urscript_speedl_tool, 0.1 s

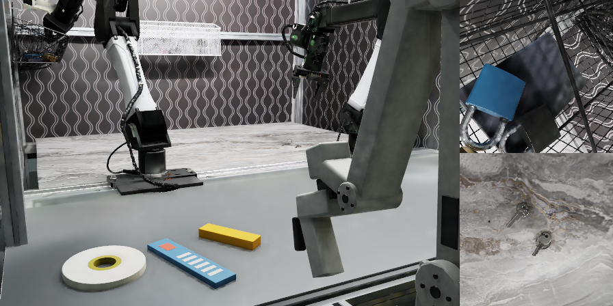R 243 104 1382, -17 97 19, 99 16 4, 65. L -546 -77 1344, -62 64 45, 15 -46 87, 19. Camera 271, 0 21 98, 100 0 0

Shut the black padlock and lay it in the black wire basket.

speedl(in_tool([0.000, 0.000, 0.000, 0.00, 0.00, 0.00]), a=5) # right
rq_move(74) # right
speedl(in_tool([0.050, 0.037, -0.176, -0.15, 0.23, 0.12]), a=5) # left
rq_move(201) # left
